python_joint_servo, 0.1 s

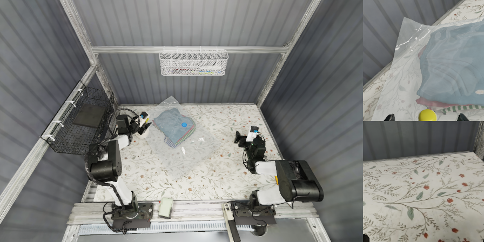R joints -3 83 17 53 5 3, 377 -337 129, 96 -13 -24, -14 -99 -3, 95. L joints 8 101 55 22 39 41, 480 271 147, 78 -52 -35, -63 -69 -36, 53. Camera -120 62 885, 63 -1 -78, -2 -100 0
right.servo_j([-0.052, 1.455, 0.291, 0.930, 0.090, 0.046])
right.gripper.move(0.095)
left.servo_j([0.143, 1.771, 0.954, 0.377, 0.675, 0.708])
left.gripper.move(0.053)

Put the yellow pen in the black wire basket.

left.gripper.move(0.013)
